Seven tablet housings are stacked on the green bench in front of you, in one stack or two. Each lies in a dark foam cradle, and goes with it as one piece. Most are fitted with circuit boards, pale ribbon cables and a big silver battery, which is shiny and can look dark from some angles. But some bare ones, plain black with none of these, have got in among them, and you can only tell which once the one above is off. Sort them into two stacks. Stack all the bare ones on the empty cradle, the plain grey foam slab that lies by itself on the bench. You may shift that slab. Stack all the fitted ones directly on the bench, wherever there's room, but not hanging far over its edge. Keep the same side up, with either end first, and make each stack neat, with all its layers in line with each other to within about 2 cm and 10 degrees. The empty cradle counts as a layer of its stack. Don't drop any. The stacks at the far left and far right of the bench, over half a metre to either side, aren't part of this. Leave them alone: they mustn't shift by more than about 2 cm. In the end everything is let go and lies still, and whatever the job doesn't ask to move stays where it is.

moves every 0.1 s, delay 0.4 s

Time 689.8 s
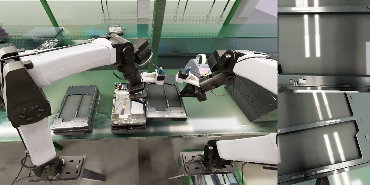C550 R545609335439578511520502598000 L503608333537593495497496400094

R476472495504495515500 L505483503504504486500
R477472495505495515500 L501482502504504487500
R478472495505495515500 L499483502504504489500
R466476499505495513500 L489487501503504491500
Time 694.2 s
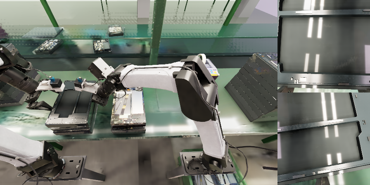C550 R445621335434575505508501600000 L403617329536593501506499400094

R507514518503505497500 L495506467484498502500
R513515521503506494500 L491505468484499505500
R518510518502507492500 L484499472486499508500
R522506514500508490500 L479493475488499511500
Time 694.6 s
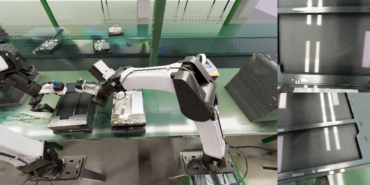C550 R444623335433574505508500600000 L402621330535594501506499400094

R520504516501508491500 L482492475488499509500
R514482512501507495500 L486480479491499507500
R507460509500506499500 L490468482493500504500
R504459511502505501500 L493472479492499503500
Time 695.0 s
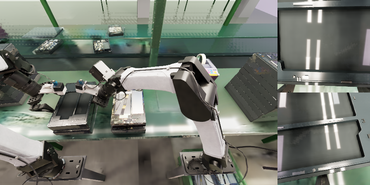C550 R446624335436577504508501600000 L400620331530595503506501400094

R505467512503505502500 L498484470488499501500
R508484512503505500500 L502500461483499499500
R509495514502505498500 L502504461482499498500
R508498514502505498500 L501504463483499499500
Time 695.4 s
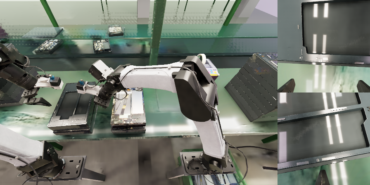C550 R448622333439579502510505599000 L396613337524596510505509401094

R507497515503504498500 L500504464484499499500
R505496515503504499500 L501504467485499499500
R503496513503504500500 L501503471487499499500
R502497511503503500500 L502503476489499499500
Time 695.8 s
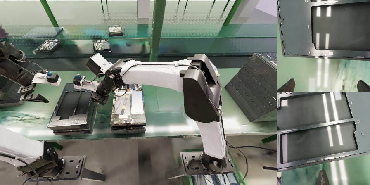C550 R448616333438578502510505599000 L396610337524597511505510401094

R502498508 L504502482492500498500
R500498505 L504502487494500498500
R499497502 L504501492496500498500
R499497500 L503501496
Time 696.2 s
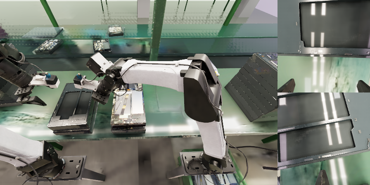C550 R449616334439579504512504599000 L395610332523597504506503400094

L502501499
hold
hold
hold
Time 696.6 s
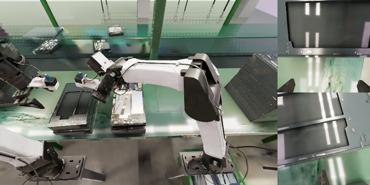C550 R449616336439579506513502599000 L396611328523597498505497400094

hold
hold
hold
hold
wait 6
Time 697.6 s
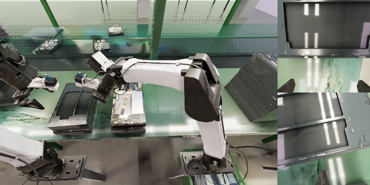C550 R449615336439579507513502599000 L396611328524597498505496400094

R501493498500499500540 L499491501502491499500
R502484498500499500540 L497483500503483498500
R506474498500499500540 L494473499504476497500
R510467498500500500540 L490464499505473498500
R514467498499500500540 L490460498506471498500
R517471499499500498529 L491461497505471497500
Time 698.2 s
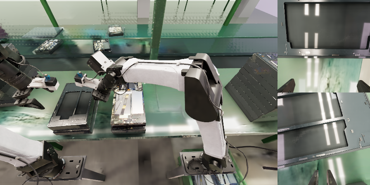C550 R449614336439579507513502599039 L396611328525597499510496401094

R518480500498499497513 L492467495504471496500
R518486499498499497505 L492471496504471496500
R516494498498499496500 L494477496505471496500
R513496497498499497500 L496480497506470497500
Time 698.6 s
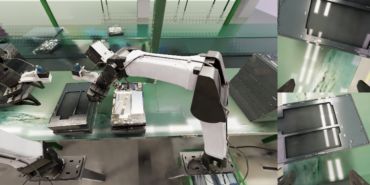C550 R451604336436577508514501599086 L393603328525596509533500406094

R508499497498499497500 L498485499505478498500
R505501498498499498500 L499490501504486499500
R503501499 L498495502503493499500
R503501499 L498497503502496500500
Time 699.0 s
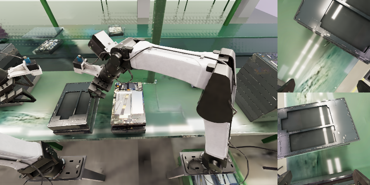C550 R455598336437577508514501599094 L390597327524595518558501418094

R502501500 L498497502502497500500
R502501500 L498497502502497501500
L498497502
R501502500 L498497501
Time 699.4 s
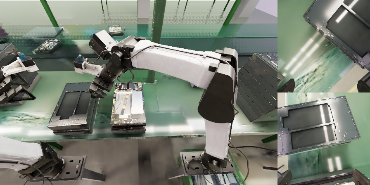C550 R456598336438578507514502599094 L391594326523595523568502426094

R501503499 L499498500
R500503500
R499503500
R499502500
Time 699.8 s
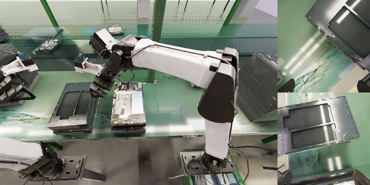C550 R456597336438578507514502599094 L390594327522594525570502428094

R499502500
R499502500
R499502500
R499502500
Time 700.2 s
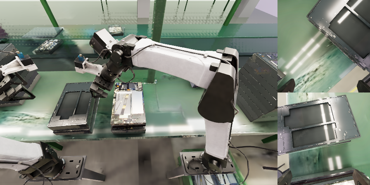C550 R457597336438578506514503599094 L390593327522594526570503429094

R499502501
R499502501
R499502501
R500503500
R500504500
R500504500
R500504500
R500504500
